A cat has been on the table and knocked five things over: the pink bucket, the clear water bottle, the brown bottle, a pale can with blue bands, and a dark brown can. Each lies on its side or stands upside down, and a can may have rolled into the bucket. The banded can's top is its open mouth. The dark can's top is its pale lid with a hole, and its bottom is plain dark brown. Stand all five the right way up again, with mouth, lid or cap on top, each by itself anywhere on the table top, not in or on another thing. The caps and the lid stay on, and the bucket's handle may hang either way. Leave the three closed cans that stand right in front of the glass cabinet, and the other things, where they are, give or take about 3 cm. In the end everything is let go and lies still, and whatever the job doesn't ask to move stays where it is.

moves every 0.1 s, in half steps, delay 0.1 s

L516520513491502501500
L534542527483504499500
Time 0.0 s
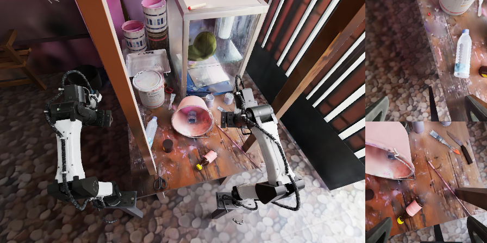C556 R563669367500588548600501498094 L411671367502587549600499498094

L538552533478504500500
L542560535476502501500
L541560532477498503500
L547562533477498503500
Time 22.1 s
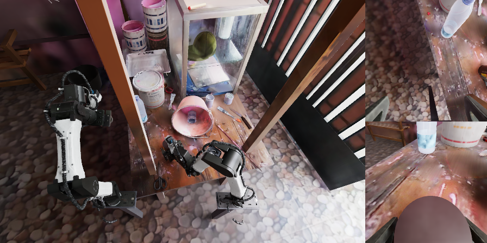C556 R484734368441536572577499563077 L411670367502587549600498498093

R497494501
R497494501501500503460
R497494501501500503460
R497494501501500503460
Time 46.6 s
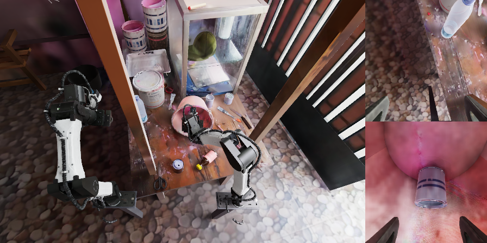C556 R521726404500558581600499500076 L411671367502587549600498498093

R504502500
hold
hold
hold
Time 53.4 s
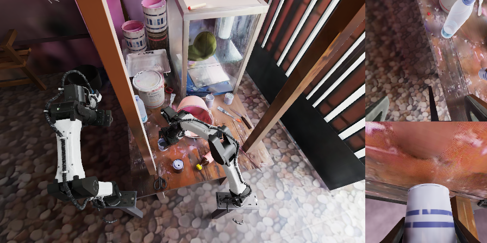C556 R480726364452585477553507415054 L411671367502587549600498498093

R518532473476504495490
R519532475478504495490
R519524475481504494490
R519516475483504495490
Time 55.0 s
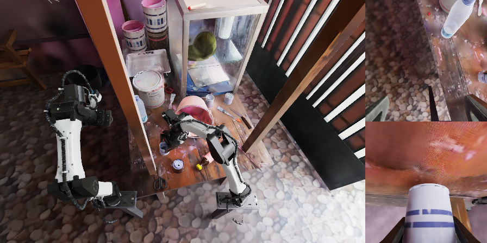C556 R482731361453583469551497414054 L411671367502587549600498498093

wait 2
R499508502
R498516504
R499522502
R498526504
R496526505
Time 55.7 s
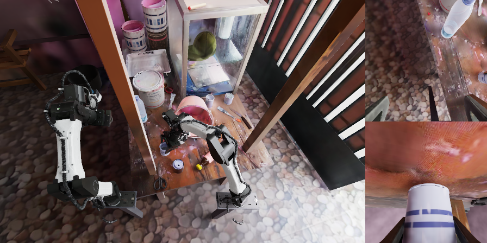C556 R483732360454583468551495414054 L411671367502587549600498498093

R492520508505500504490
R492514510505500504490
R492508510505500504490
R492506510505500504540
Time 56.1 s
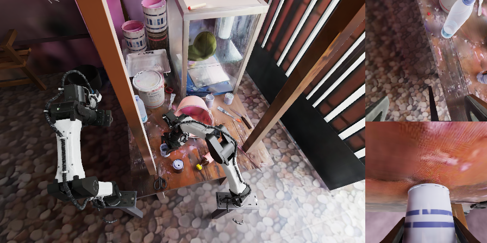C556 R483734360454583468551495414054 L411671367502587549600498498093

R492506510505500504540
R492506510505500504533
R495506507
R497506503
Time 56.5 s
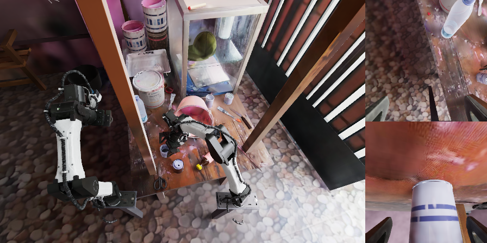C556 R482734360453583469551497414093 L411671367502587549600498498093

R499504502
hold
R514478508
R530454517
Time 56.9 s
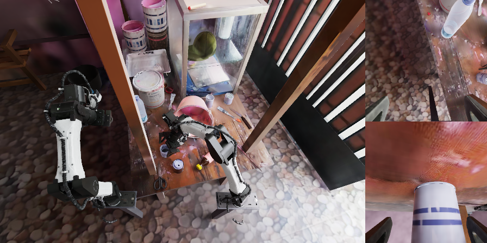C556 R482735361453583470551498414093 L411671367502587549600498498093

R545434517506490502500
R553414513511478505500
R546414499518464508500
R539418484524452510500
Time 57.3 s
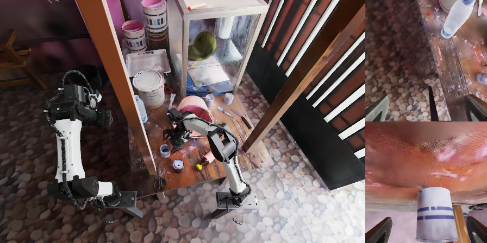C556 R488733365454583469552497415093 L411671367502587549600498498093

R534428475528446511500
R532436474530444512500
R533444477531444513500
R535448478532442511500
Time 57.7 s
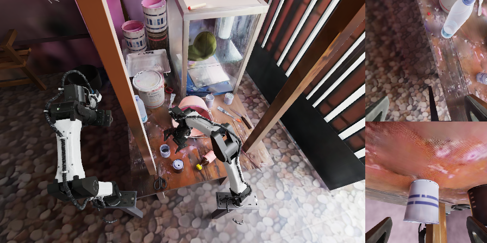C556 R492728363457584466570507429093 L411671367502587549600498498093

R539454479531442509500
R542464476530442506500
R544468477531442504500
R547468476531442504500
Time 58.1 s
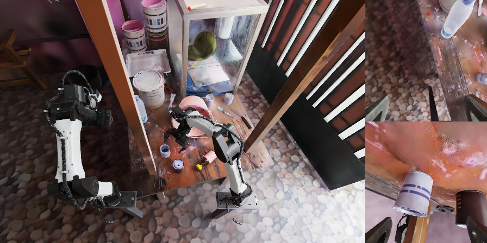C556 R494726361460585465585519450093 L411671367502587549600498498093

R547466476529440503500
R547468476530440501500
R544470477528442501500
R544470477526446500500
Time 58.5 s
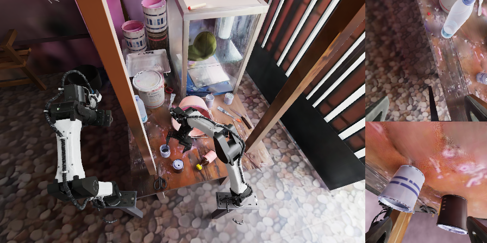C556 R497726359466587464593526475093 L411671367502587549600498498093

R541468480522452498500
R540468482520456498500
R538468481519458497500
R538468481519458497500
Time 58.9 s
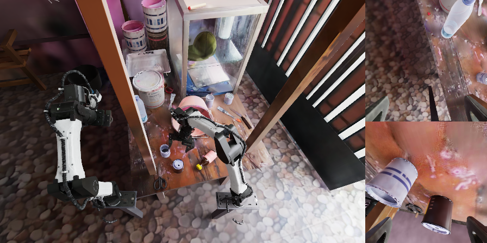C556 R500726358471589465596529496093 L411671367502587549600498498093

R534466481516464498500
R528466484512474496500
R524468484510482496500
R521468485509488495500
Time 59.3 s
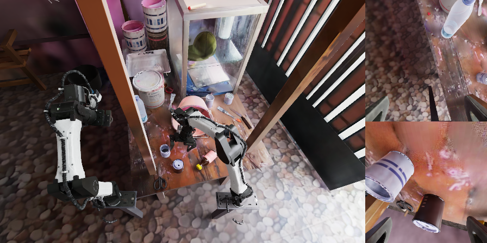C556 R502726357475590465595530509093 L411671367502587549600498498093

R519468486508490497500
R519468486508490497500
R514470488506492496500
R508482490503494497500
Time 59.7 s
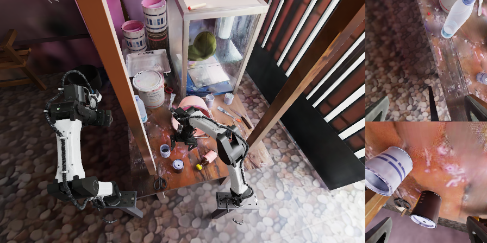C556 R504723357476591467595529512093 L411671367502587549600498498093

R503496493
hold
hold
R497500503
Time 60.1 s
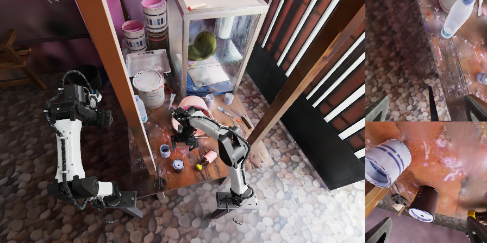C556 R505722355479592467595527515093 L411671367502587549600498498093

R497500503
R497500503
R497500503
R497500503
R497500503
R497500503
R497500503
R497500503
R497500503
R497500503
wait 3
R508502497504484500500
R518502494507470499500
R527502492512456498500
R536502487512448496500
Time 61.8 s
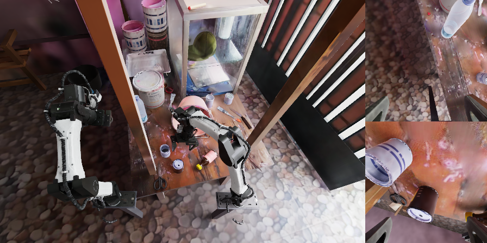C556 R505721355480592468593528522093 L411671367502587549600498498093

R542500487511442494500
R547498485512440492500
R549494486510440491500
R549492486510438491500
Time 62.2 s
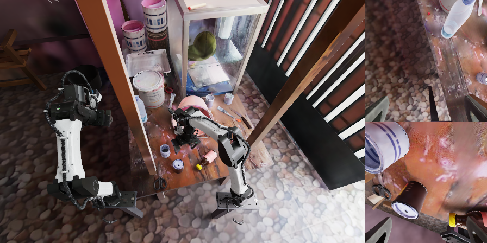C556 R509722355488594469585526546093 L411671367502587549600498498094

R551488487510438491500
R551486487511438494500
R553484487511438494500
R554486485509438493500
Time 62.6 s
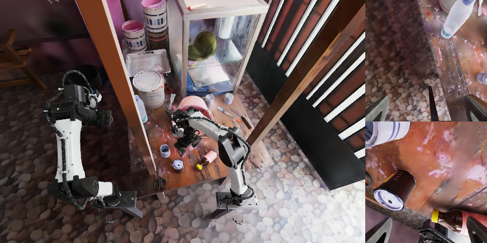C556 R513721354498596473569521569094 L411671367502587549600498498094

R556492484506438492500
R557494483504438491500
R557496483506438492500
R556494484506438492500
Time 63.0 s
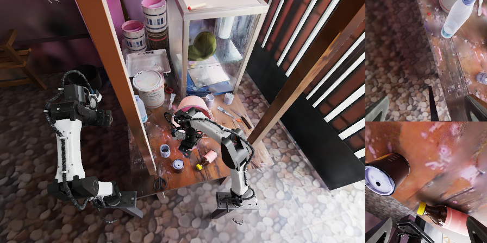C556 R517720353504597477547518586094 L411671367502587549600498498093

R554492485507438494500
R550494488508438497500
R550498490508438497500
R544500494509438499500
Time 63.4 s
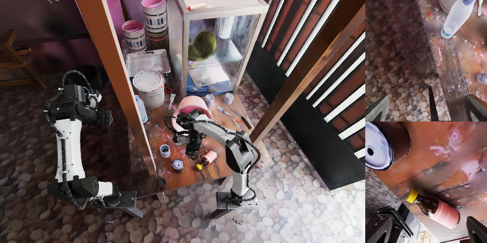C556 R523719351511598482522515596094 L411671367502587549600498498093

R539502499511438500500
R537506500513438501500
R537506500513438501500
R536508502513438501500
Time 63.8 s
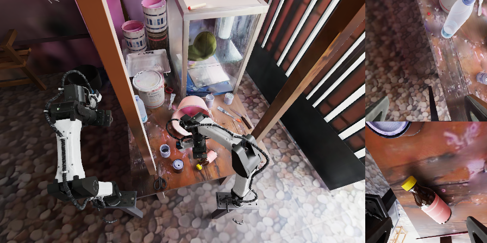C556 R529718349513599489494512599094 L411671367502587549600498498093

R535510504513438501500
R535512504515438500500
R533512503513442499500
R531510504513448499500
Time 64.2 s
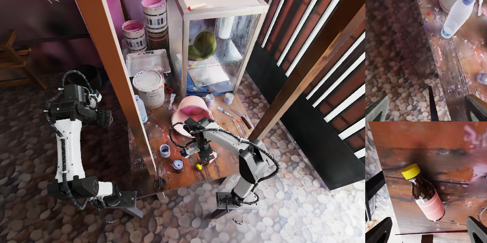C556 R533719347513599497466507594094 L411671367502587549600498498094

R526510506512456498500
R524512505512460498500
R524512505512462496500
R524512504512464496500
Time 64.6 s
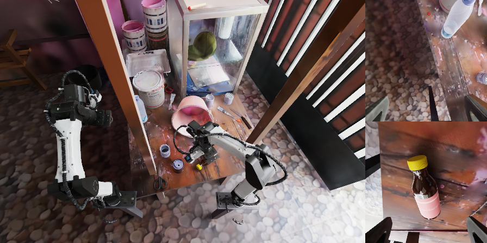C556 R536720346512599504447503585094 L411671367502587549600498498094

R522510505510470498500
R517510507508480497500
R512508507506488496500
R512508507506494496500
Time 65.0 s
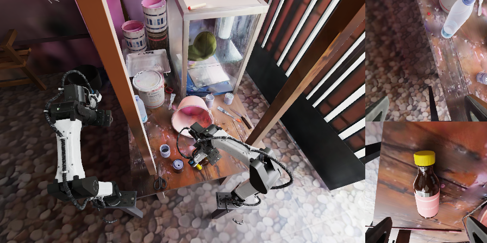C556 R538720346511599509436500577094 L411671367502587549600498498094

R514508504503496497500
R514508504
R510506502
R506502502
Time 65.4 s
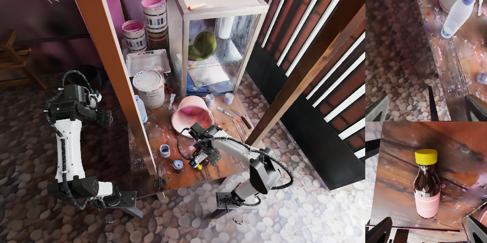C556 R539721346511599510434500575094 L411671367502587549600498498094

R504502502
hold
hold
hold
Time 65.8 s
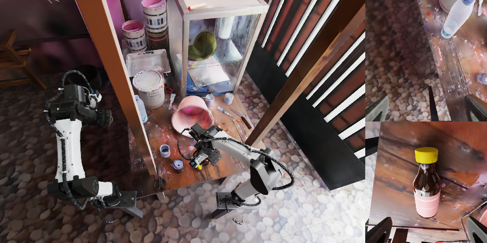C556 R539722346512599511433500575094 L411671367502587549600498498094

R504522502
R506546502
R507564503
R504572510
R500568515
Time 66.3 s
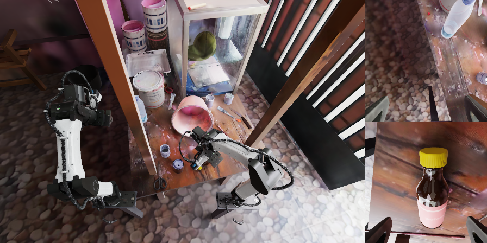C556 R541728345512599510434501575094 L411671367502587549600498498094

R497566518
R496556516
R494546515
R494530510500498500487
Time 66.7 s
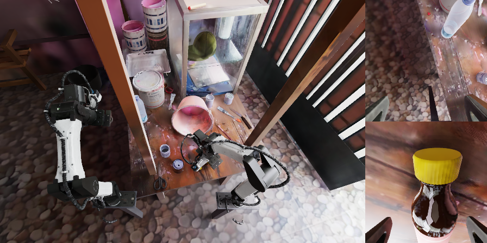C556 R542737346512599511434500575094 L411671367502587549600498498094

R495520507500498500487
R497514503499498497493
R500514500
R501512498
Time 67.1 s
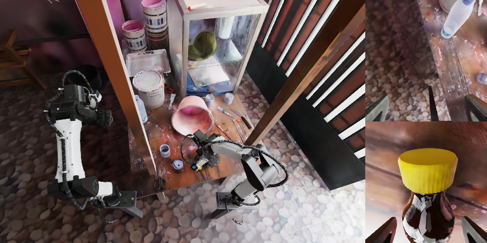C556 R542738348510599513434497575081 L411671367502587549600498498094

R502512496
R499510497496500498485
R499506497496500498485
R498504499498500499493
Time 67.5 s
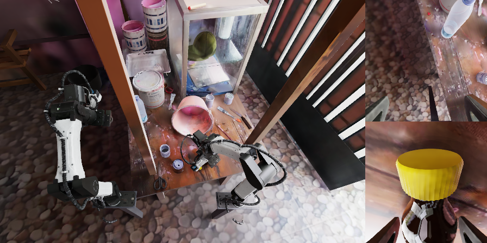C556 R542740348512599511434499575070 L411671367502587549600498498094

hold
hold
hold
R497498501500500500460
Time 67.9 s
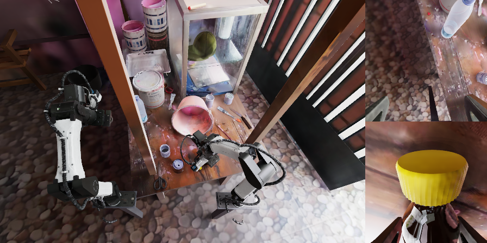C556 R542740348512599511434500575067 L411671367502587549600498498094

R498498499500500500460
R498498499500500500460
R500498500500500500460
R500498500499500502460
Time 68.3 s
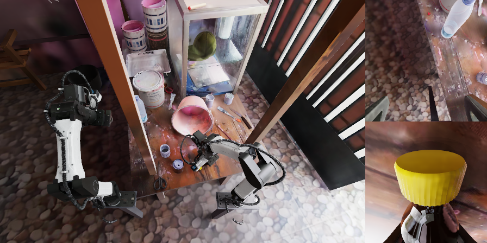C556 R542740348512599511434500575049 L411671367502587549600498498094

R500470500
R498444499
R485426500499506513490
R471420501499514528490
R461434495497520540490
